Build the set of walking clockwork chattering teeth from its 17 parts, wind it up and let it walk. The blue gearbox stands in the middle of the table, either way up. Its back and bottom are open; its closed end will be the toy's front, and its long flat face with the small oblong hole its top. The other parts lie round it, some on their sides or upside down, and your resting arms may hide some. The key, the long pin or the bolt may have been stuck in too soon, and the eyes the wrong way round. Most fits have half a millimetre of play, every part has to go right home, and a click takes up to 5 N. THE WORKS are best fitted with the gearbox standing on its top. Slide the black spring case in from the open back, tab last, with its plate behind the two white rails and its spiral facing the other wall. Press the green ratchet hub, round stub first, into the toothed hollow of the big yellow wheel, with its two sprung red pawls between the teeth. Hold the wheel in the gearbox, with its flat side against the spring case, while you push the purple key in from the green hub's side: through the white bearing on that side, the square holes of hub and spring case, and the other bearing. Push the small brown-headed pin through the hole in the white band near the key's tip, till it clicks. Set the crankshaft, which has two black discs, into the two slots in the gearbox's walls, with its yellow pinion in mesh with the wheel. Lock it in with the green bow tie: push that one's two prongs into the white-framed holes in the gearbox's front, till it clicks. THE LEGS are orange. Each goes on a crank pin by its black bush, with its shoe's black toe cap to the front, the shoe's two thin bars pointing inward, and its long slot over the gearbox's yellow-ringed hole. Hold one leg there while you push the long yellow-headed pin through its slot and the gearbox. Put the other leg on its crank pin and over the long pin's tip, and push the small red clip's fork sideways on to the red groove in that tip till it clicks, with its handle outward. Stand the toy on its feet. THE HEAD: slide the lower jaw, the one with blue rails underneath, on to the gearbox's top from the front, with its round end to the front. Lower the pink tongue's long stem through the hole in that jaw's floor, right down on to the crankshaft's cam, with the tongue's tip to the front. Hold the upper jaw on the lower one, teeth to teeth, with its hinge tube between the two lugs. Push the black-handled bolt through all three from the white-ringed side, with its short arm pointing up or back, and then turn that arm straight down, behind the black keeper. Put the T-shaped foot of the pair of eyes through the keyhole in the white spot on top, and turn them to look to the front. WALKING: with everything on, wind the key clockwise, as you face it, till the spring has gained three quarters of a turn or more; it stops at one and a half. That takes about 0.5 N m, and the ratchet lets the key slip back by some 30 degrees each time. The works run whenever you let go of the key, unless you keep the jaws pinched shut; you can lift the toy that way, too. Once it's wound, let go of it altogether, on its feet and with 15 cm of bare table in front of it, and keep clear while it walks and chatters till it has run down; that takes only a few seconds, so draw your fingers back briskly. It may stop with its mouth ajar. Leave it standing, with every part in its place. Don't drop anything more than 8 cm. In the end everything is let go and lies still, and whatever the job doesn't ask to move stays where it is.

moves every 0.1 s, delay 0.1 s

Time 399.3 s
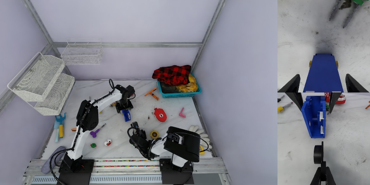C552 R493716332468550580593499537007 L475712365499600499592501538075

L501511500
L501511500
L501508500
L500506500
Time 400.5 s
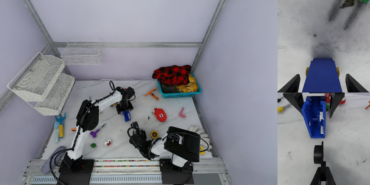C552 R493715332468550580593499537007 L475716366500600500592500538075

L500498499500501499460
L500498499500501499460
L500498500500500499460
L500497500500500499460
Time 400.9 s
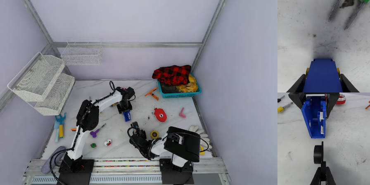C552 R493715332468550580593499537007 L475716366500600500593500538056

L500497499500500499460
L500498500500500499460
L500498499
L500498499
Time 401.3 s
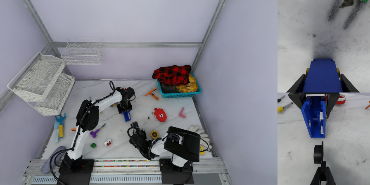C552 R493715332468550580593499537007 L475716365500600500593500537056

L501498499
L501498500
L500498500
L500498500
L501498500
L501498500
L500498500
L500498500
L500498500
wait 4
L500498500
hold
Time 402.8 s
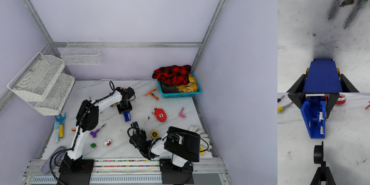C552 R493716332468550580593499537007 L476716365501600499593499537056

L501498501
L501498502
L501498502
L501498503
L501498503
L501498502
L501498502
L501498502
L500498502501500500521
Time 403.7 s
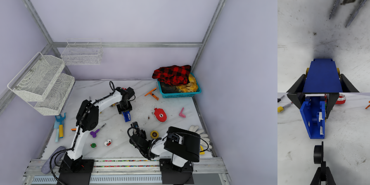C552 R493716332468550580593499537007 L475716365501600499593500537056

L500499502501500500521
L500500501501500500519
hold
L499503500
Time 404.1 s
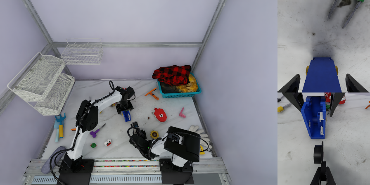C552 R493716332468550580593499537007 L476715365502600500593498537075

L499504500
L499504500
L499504500
L499504500
L499504500
L499504499
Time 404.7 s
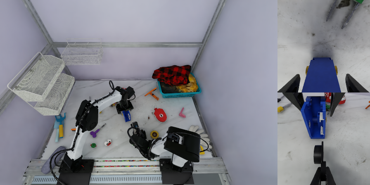C552 R493716332468550580593499537007 L476715366502600501593498537075

L499504499
L499504498
L499504498
L499504498
L498504498
L498504498
L499503499
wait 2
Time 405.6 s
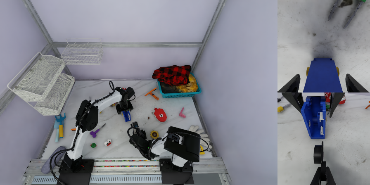C552 R493716332468550580593499537007 L476715365501600500593499537075

hold
L500492500
L500484500
L500475500
L500468501
L499466499
L498466497
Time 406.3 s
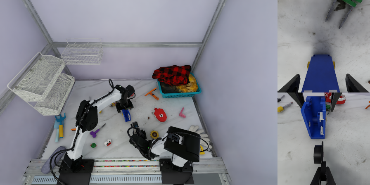C552 R493716332468550580593499537007 L476710366502600501593498537075

L497467496
L496467496
L496478495
L496489494497500502500
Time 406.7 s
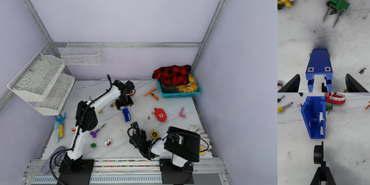C552 R493716332468550580593499537007 L476700367503600502593496537075

L496497494497500502500
L497499496497500502500
L499499498
hold
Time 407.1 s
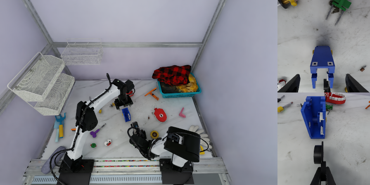C552 R493716332468550580593499537007 L475698366502600501593498537075

hold
L499503499
L500503499
hold
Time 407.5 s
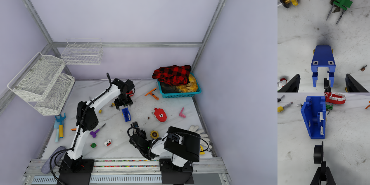C552 R493716332468550580593499537007 L475698365500600499593500537075

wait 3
L502507500
L502515499501501499500
L502522499
L502525498
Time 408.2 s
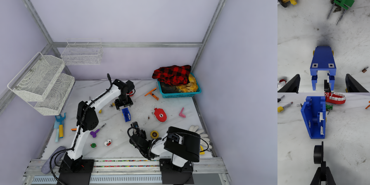C552 R493716332468550580593499537007 L475702365499600498593501537075

L505518502503501497500
L506514504504501497500
L506507504504501497500
L505506503504501497500
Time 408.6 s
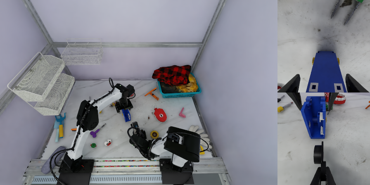C552 R493716332468550580593499537007 L475710364499600497593502537075

L504507501503501498500
L502508499
L503505500502501498500
L503505500502501498500
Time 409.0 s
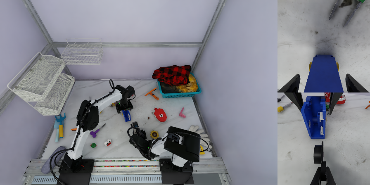C552 R493716332468550580593499537007 L475713365500600498593501537075

L502506500
L502507499
L502505499
L502502499
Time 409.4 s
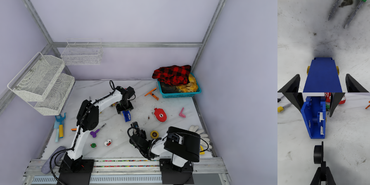C552 R493716332468550580593499537007 L476715365500600499593500537075

L501501498
L501501497
L500501497
L501499498
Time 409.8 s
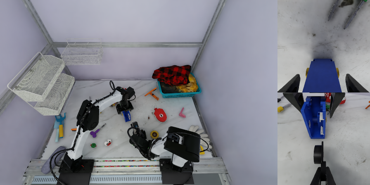C552 R493716332468550580593499537007 L476716365500600499593500537075

L502496499
L502494500
L502494500
L501494500
